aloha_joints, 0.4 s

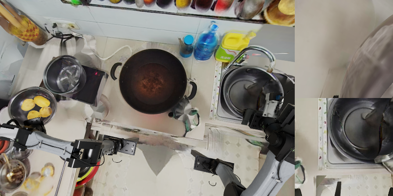R joints -14 77 99 -83 -6 -12, 279 -329 313, 50 -1 -87, 0 -100 1, 92. L joints 88 88 86 -59 10 -30, 38 652 229, 19 49 -85, 86 34 38, 8. Camera 131 29 1042, 17 13 -98, 20 -97 -10
[1.544, 1.527, 1.499, -1.024, 0.174, -0.526, 0.09, -0.243, 1.347, 1.728, -1.447, -0.113, -0.212, 1.00]

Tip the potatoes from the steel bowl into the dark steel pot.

[1.404, 1.467, 1.610, -0.941, 0.041, -0.584, 0.00, -0.243, 1.347, 1.728, -1.447, -0.113, -0.212, 1.00]
